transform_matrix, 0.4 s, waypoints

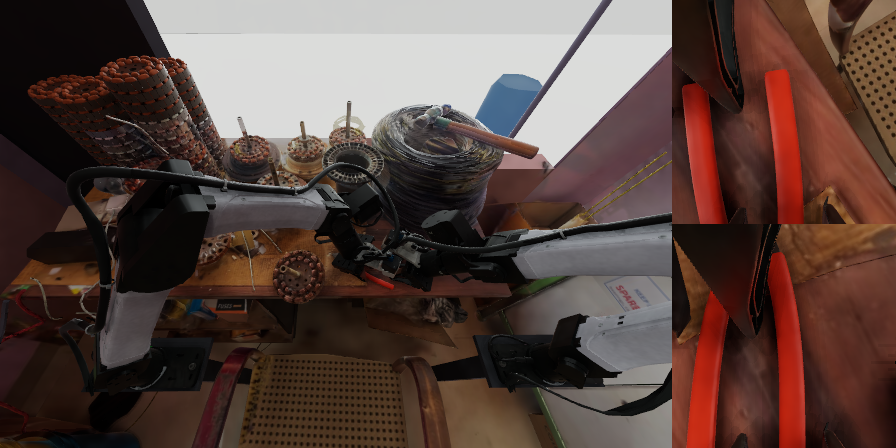R 203 -130 15, 21 56 -80, 90 -42 -6, 33. L 199 -54 18, -24 -44 -87, -84 55 -4, 33. Camera -39 27 554, 59 -1 -81, -1 -100 0
right matrix: 0.369 0.905 0.212 0.203 0.712 -0.422 0.561 -0.130 0.597 -0.056 -0.801 0.015; gripper: 0.033
left matrix: -0.492 -0.837 -0.241 0.199 -0.714 0.546 -0.439 -0.054 0.498 -0.044 -0.866 0.018; gripper: 0.033

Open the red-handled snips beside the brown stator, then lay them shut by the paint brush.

right matrix: 0.375 0.904 0.205 0.208 0.718 -0.422 0.554 -0.125 0.587 -0.061 -0.807 0.011; gripper: 0.032
left matrix: -0.488 -0.837 -0.247 0.200 -0.721 0.546 -0.426 -0.052 0.491 -0.030 -0.870 0.010; gripper: 0.032
